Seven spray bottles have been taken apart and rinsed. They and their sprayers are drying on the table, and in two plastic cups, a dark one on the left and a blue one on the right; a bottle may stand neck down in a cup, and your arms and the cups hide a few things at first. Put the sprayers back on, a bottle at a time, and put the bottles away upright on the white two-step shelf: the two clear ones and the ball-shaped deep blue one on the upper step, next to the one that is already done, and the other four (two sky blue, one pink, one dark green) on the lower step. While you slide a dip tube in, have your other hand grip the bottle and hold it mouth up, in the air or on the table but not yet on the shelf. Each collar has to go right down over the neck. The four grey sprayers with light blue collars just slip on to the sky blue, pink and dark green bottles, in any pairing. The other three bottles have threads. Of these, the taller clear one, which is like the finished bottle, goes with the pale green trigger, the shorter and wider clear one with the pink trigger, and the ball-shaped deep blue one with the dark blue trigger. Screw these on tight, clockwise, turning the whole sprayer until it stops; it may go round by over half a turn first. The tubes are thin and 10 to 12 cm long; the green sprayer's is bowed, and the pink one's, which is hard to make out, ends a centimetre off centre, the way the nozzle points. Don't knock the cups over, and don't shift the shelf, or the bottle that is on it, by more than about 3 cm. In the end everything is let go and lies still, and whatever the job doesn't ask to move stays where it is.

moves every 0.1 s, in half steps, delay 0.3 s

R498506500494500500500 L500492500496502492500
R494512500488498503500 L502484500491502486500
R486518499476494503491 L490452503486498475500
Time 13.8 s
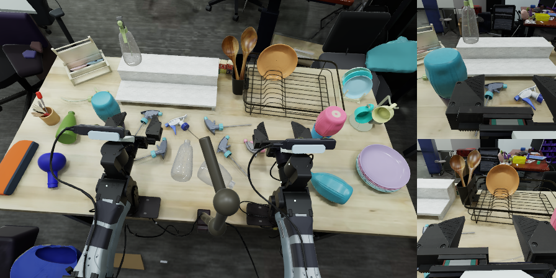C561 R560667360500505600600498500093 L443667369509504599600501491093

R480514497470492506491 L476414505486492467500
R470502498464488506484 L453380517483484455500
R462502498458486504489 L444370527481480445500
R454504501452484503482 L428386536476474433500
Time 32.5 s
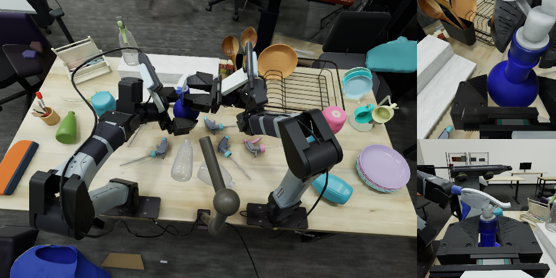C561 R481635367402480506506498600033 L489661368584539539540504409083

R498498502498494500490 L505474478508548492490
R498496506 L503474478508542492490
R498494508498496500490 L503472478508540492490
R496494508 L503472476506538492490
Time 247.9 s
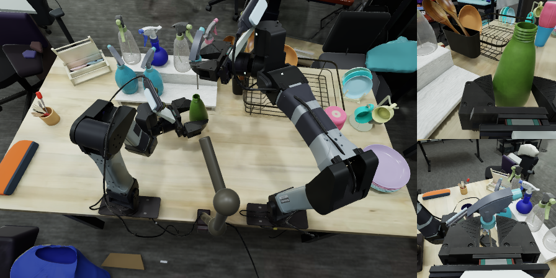C561 R491616379411520540541499591028 L498678379589508544544500410066

L498506502
L498506502
L500506502
L500506502
L500506500
L498508500
L498506500
L500506500
L500504500
hold
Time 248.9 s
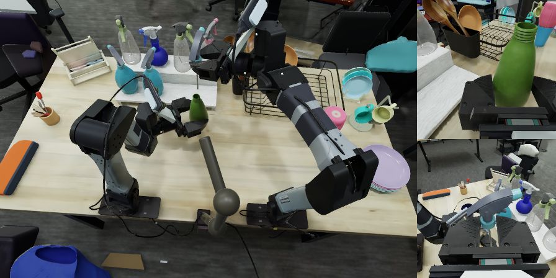C561 R491616379411520540541499591028 L498678379589508544544500410066

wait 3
R494508500496500498490
R488514499492500496490
R484520499490502495490
R480524497488502495490
R486518499490502497490
R494512500492502496490
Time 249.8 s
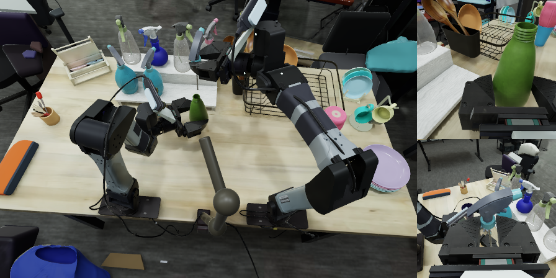C561 R490617379411521540541500591028 L498679379589508544544500410066

R498506502
hold
hold
hold
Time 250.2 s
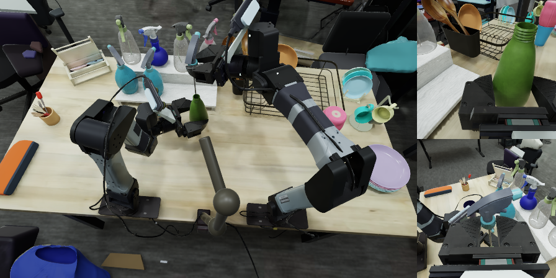C561 R488620378411525539541503591028 L498679379589509544544500410066

hold
hold
hold
hold
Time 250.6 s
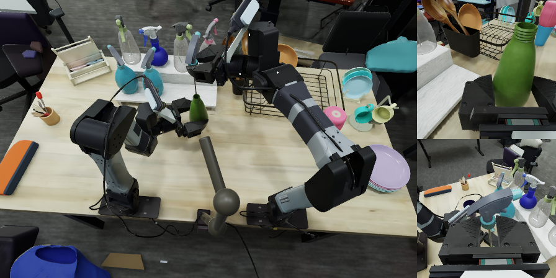C561 R488620378412526539542504591028 L498679379589509544544500410066

hold
R500502502
R502504502
R502510502
R504516502498498500490
R504524502
R504534502
R502546500
R502554500
R504560500
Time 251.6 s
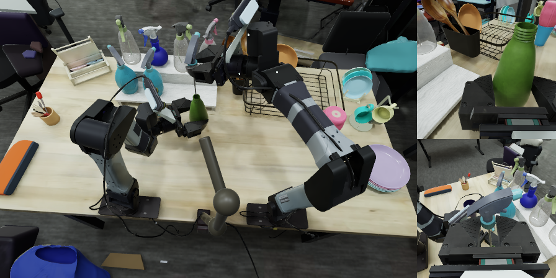C561 R488620378412526539542504591028 L498679379589509544544500410066

R504564500
R506572498504498504490
R508572498506498504490
R506564498506498504490
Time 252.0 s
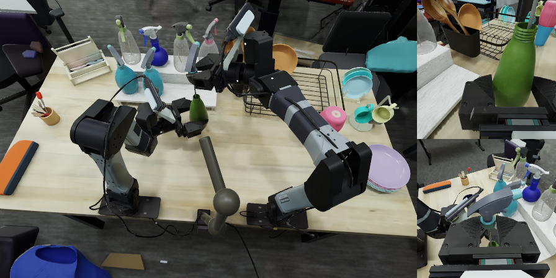C561 R488630379412529538542507591028 L498679379589509544544500410066

R506556500504498502490
R502546504490498497490
R500548508475498489490
R502546508471498488490
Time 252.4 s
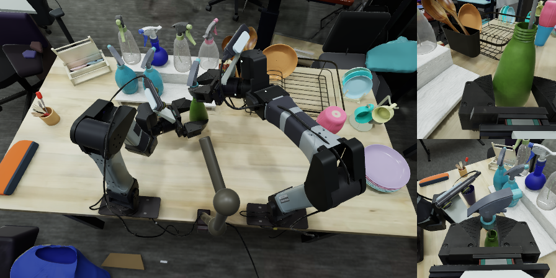C561 R488643378413531538542509590028 L498679379589509544544500410066

R504534504471500488490
R508522496481500491490
R508516496488500495490
R508514496494500496490
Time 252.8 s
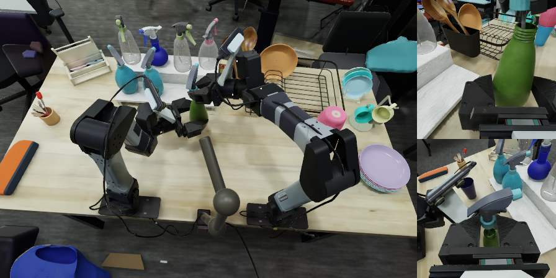C561 R487650380414538534543516589028 L498679379589509544544500410066

R506512498
R506508500
R506506500
R504504502
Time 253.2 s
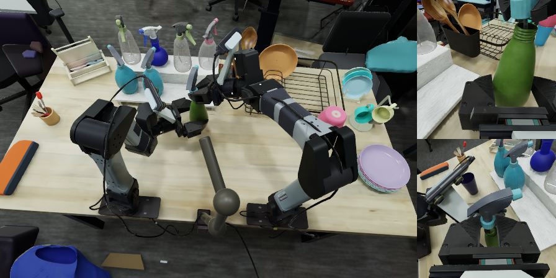C561 R488651380415542532543520588028 L498679379589509544544500410066

R504504502
hold
hold
hold
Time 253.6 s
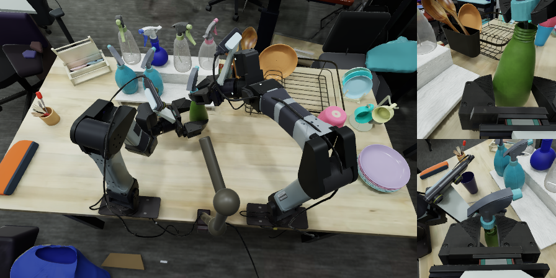C561 R488652380415543532544521588028 L498679379589509544544500410066

hold
hold
R500512500
R500522502
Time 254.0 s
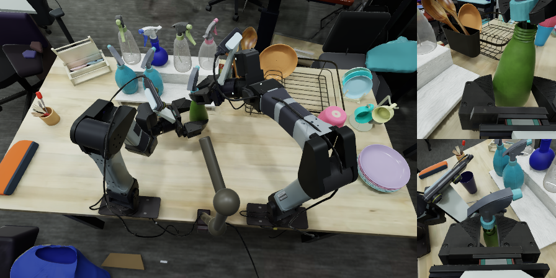C561 R489652380416543532544520588028 L498679379589509544544500410066

R500528502
R500532500
R500524498
R500512498
R498506498
R498506496
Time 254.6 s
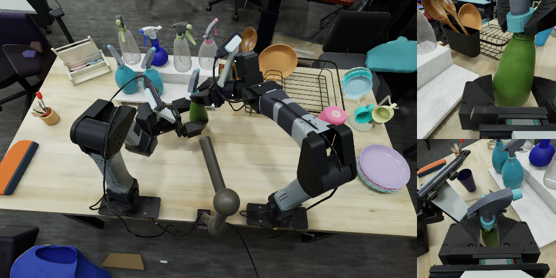C561 R489655380416544532544521587028 L498679379589509544544500410066

R498506496
R498506496
R498504496
R500504496
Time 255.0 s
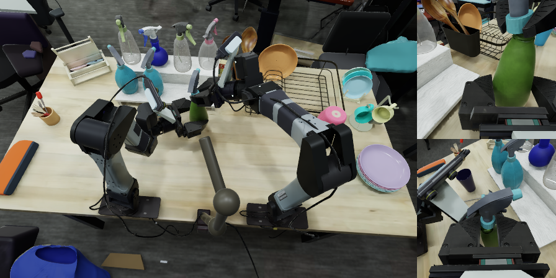C561 R489656381416543532544520588028 L498679379589509544544499410066

R500504494
R500504494
R500504494
R500504494
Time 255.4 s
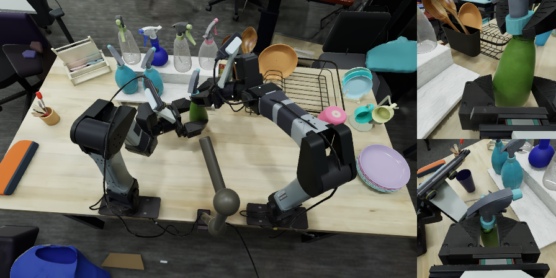C561 R489656381416543533544519588028 L498679379589509544545499411066

R500504494
R500504496
R500504496
R502504496
R502504496
R502504496
R500504496
R502504498
R502504498
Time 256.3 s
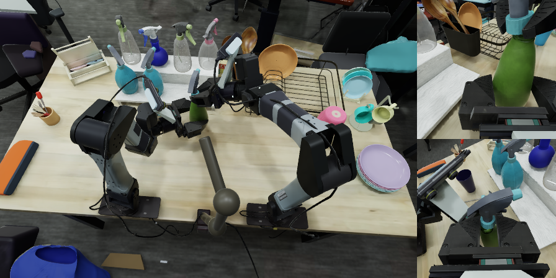C561 R489656381415542533543519588028 L498679379589509544545499410066

hold
R500502498
R502502498
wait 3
R492502494
R481502489
R483502489
R485502489
R506500498
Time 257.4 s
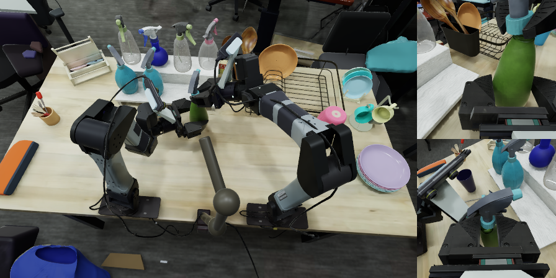C561 R489656380415542532544520588028 L498679379589509544544499410066

R524500507
R524500503
R518500501
R502502494 L494498506
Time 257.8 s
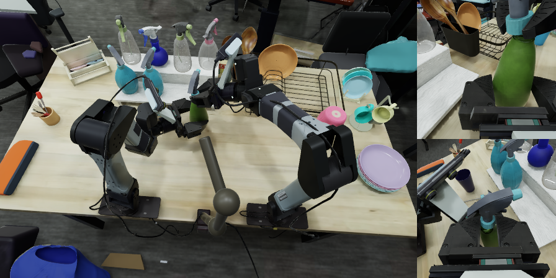C561 R489656380416543533544519587028 L498679379590509543544499410066

R487502485502504498490 L494500506
R495502482502506498490 L494500506
R503500486502506498490 L494500506
R507500490 L494502506
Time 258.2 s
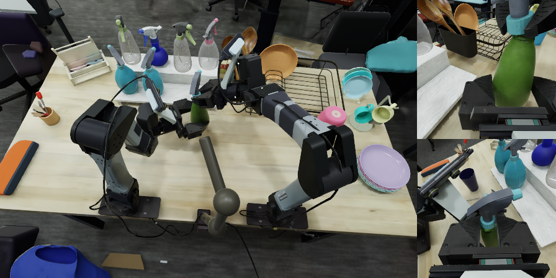C561 R490656379414542530542521588028 L499679378590509542542500409066

R511498487 L494504506
R507500488 L494506506
R505502488 L494508508498494502490
R503504488 L493508510496492502490
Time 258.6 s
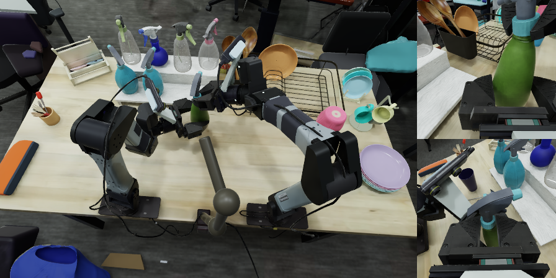C561 R491655377415541533543519588028 L499678378591508542542501409066

R504504492494502498490 L493510510496492502490
R504506492494502498490 L493510510494492502490
R504508494494502498490 L493510510494492502490
R504512496494502498490 L493510510494492500490
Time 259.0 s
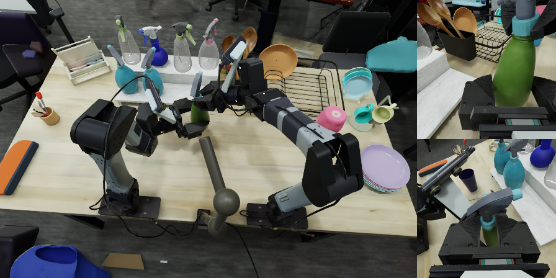C561 R491655377415541533543518588028 L499678377591507541541502409066

R502516498494502498490 L493510510494492500490
R502520498496502498490 L493510510496492500490
R500522500498502500490 L492508508496494500490
R500522502502502502490 L494508508496494500490
R500518504506500504490 L494504508496494500490
R498516506510500505490 L496502508
R496514508512500507490 L496500506
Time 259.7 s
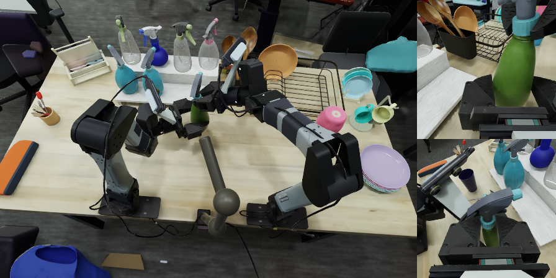C561 R491656377415540534543517588028 L499678377591508542542502409066

R494514508514500507490 L498500504
R495512510514500507490
R493510512512500507490
R493510514510500507490 L502496498
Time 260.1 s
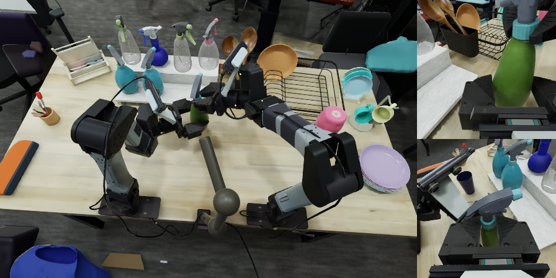C561 R490657378414535537543512589028 L498679378590509544544500410066

R495510512506500506490 L502496498
R496510508 L502496496
R496508506 L504496494
R496508506 L504496494
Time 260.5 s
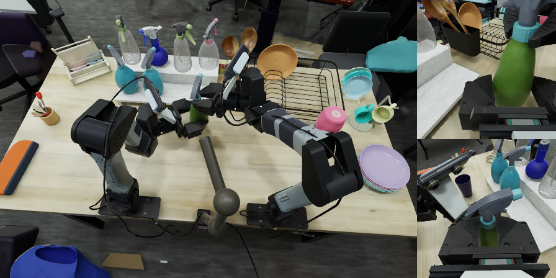C561 R490658378413530539543507590028 L498679379589509545545499411066

R496508506 L504496494
R496508506 L504496494
R496508506 L504496494
R498508504 L504496494
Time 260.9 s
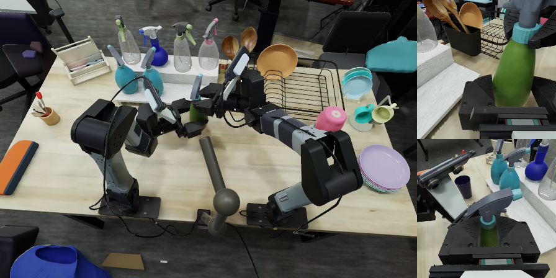C561 R490658379413528539543507590028 L498679379589509545545499411066

R498506504 L506496494
R500506504 L508496494
R500506502 L508496494
R502506502 L506496494
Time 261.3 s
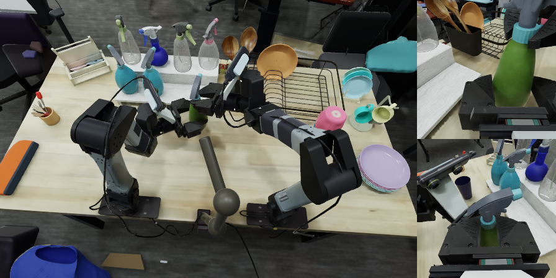C561 R489658379412528539542507590028 L497680380588509546546499411066

R500504500 L506494494
L506494494
L506494496
R502504502 L506494496
R502504502 L504494496
L504494496
L502494498
L502494498
L502494498
L504494498
L502494498
L502494498
L502494498
L502494498
L502494500
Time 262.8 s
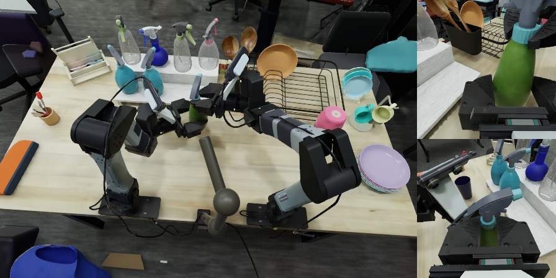C561 R489659379412528539542507590028 L497680379588510546546498411066

R500504500 L502494500
R503506490498498498514 L500496502
R505510482496494498506 L500496502
R525510477494496494511 L487502521498484502490
R541492476498498496500 L472522542486464505490
R581496477490522493510 L448524569482438505490
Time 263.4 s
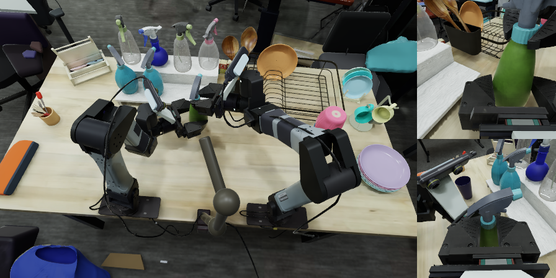C561 R490660379412529538542508590033 L498679379589509544545500411066

R613502481485546487507 L425530593476414503490
R645514481483574483517 L400532608474392500490
R656502489491592479513 L394544600470386496490
R666494488501604478522 L395550592469386490490
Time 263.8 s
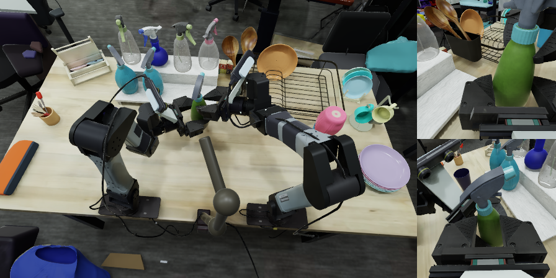C561 R498664376416535541547513587044 L498675381586506551550505414066

R672498488505610478516 L389548593473386486490
R677500484509614479521 L382552601479382487490
R677498482513614481513 L380560607483382491490
R677478484523614483512 L392582601482394499490
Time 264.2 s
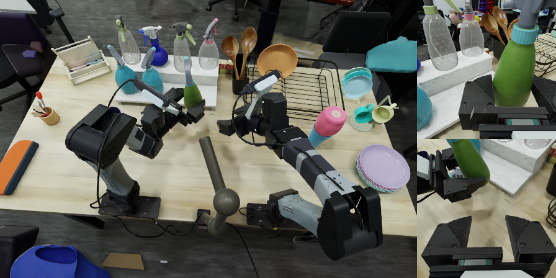C561 R517671369439551561576515563066 L491671393561502579579502439066

R679462485533614484506 L405592586482408505490
R672430494550614491500 L432600570482434507490
R666406498564612496500 L457608561482458507490
R658390503572608498500 L469616544481474509490
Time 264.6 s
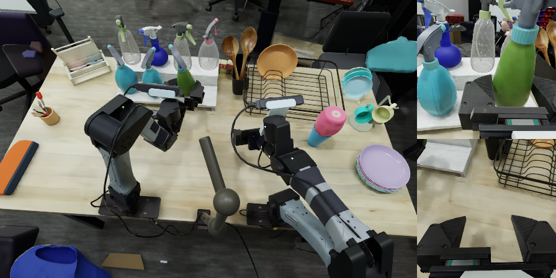C561 R541679362484559579598504518089 L483668409519497598598494481066

R650382503576604500500 L472620534479484509490
R647388507574598498500 L465614520477484509490
R647398509570592494500 L459608512477482509490
R639424506556578493500 L460604504475484510490
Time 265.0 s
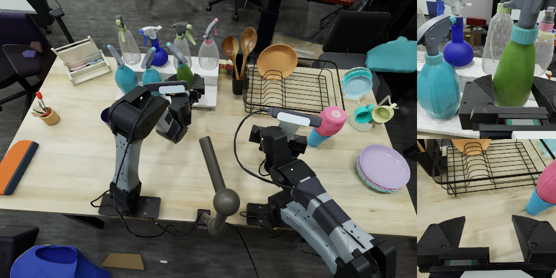C561 R564678359531548582595493469092 L480673421499495600600493501066

R620442505546564493500 L464604500473484512490
R590452503536546496500 L466600498473486512490
R564462500528532498500 L466594498473486512490
R536450504530518498500 L466590496473486510490
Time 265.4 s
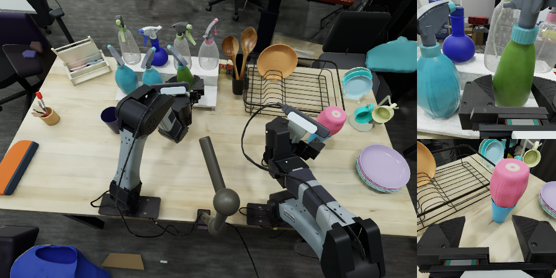C561 R585676358568532566571492430092 L480678424497495600600493502066

R519444509530512498500 L466590496473486510490
R509442514530506498500 L468590496475486510490
R507442514530506498500 L468590496473486510490
R507440512530506498500 L470584496475488510490
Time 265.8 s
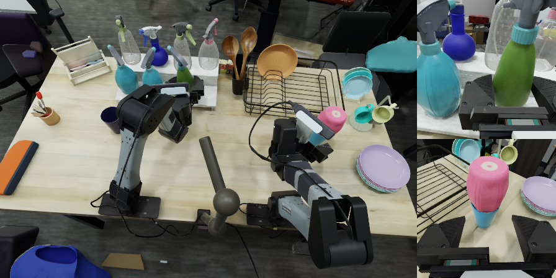C561 R597680356580531551556490418092 L479679424497496600600494503066

R507442512528506498500 L478566495479490509490
R507446512526504498500 L486544495484494507490
R505454510522504499500 L494530494490498505490
R503464510516502499500 L498518494494500502490
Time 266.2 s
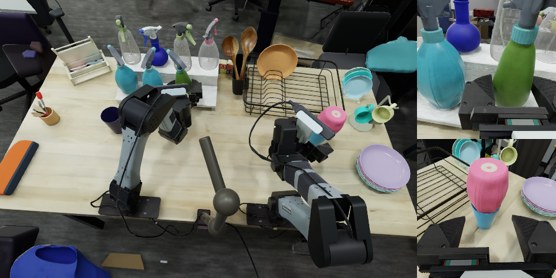C561 R598680357581529551556492417092 L477686424493502600600496507066

R500476508510502499500 L500512496
R500484508 L500508496
R498492504 L500508496
L500508496
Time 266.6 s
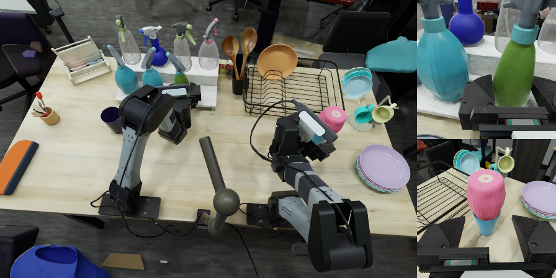C561 R598675357582524552554499416092 L475689424491506599600498509065

R498504500 L502508498
R498504500 L502508498
R500504500 L502508500
R500504500 L502508500
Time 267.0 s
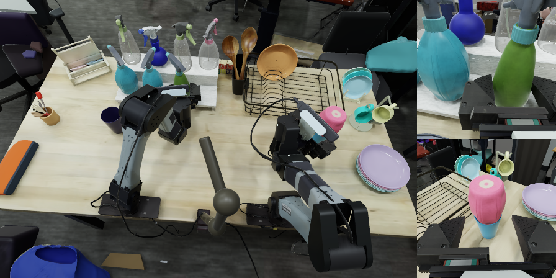C561 R599673358582523552553501415092 L475689424491506599600498509065

R500504500 L502508500
R498504500 L502508500
R498504500 L502506500
L502508500
L502506500
L502506500
L502506500
L502506500
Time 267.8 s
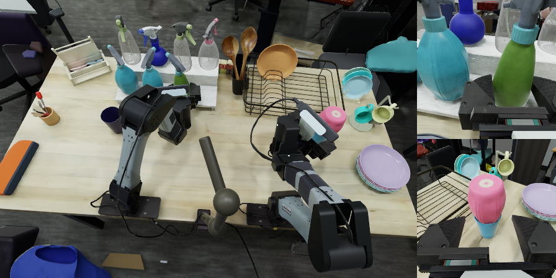C561 R599673358582523552553500415092 L475689424491506599600498509065

L502506500498500502514
L502506500498500502511
L500506500498500502510
L500484502
L502462504512500493500
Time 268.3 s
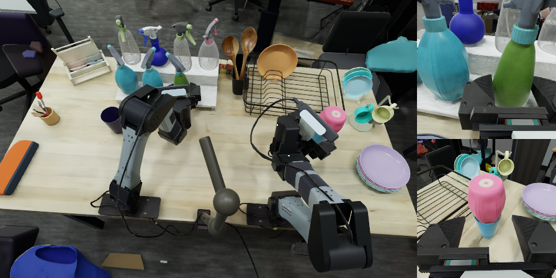C561 R599673358582523552553500415092 L475689424491506599600498509066

L504460504512500493500
R497488524506490500500 L502464504508500496500
R497478546512480499500 L500470502504500498500
R511478557514480497500 L500460502502500500500
